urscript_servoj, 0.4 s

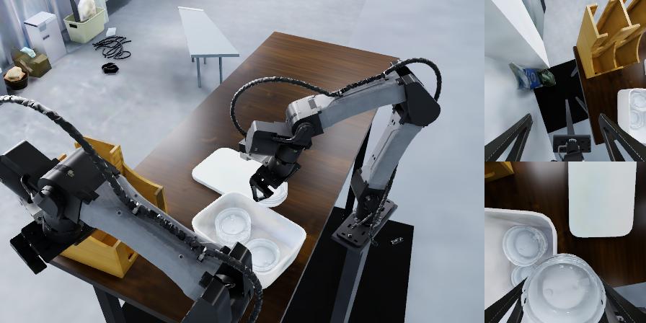R joints 46 76 56 -56 12 43, 208 -144 132, 32 3 -95, 4 -100 -2, 89. L joints 13 77 99 -84 7 10, 277 354 328, 49 0 -87, 1 -100 1, 93. Camera -280 537 939, 49 -58 -65, -77 -64 0
servoj([0.8059, 1.3201, 0.9729, -0.9749, 0.2149, 0.7464]) # right
rq_move(11) # right
servoj([0.2228, 1.3399, 1.7354, -1.4611, 0.1162, 0.1795]) # left
rq_move(0) # left

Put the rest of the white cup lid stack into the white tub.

servoj([1.0781, 1.4681, 1.1086, -1.0518, 0.3041, 1.0797]) # right
rq_move(29) # right
